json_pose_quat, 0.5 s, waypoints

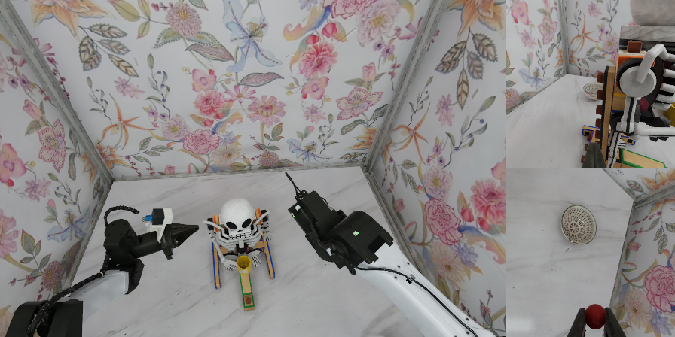R 281 -233 283, 62 -32 -72, 26 -78 57, 16. L 342 127 224, 30 -95 -1, -95 -30 2, 0. Camera -60 -28 866, 70 -3 -72, -6 -100 -2
{"right": {"position": [0.281, -0.233, 0.283], "rotation": [0.247, 0.901, 0.221, 0.281], "gripper": 0.016}, "left": {"position": [0.342, 0.127, 0.224], "rotation": [0.423, 0.576, -0.414, 0.564], "gripper": 0.000}}

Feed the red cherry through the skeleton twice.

{"right": {"position": [0.255, -0.177, 0.304], "rotation": [0.198, 0.853, 0.130, 0.465], "gripper": 0.009}}
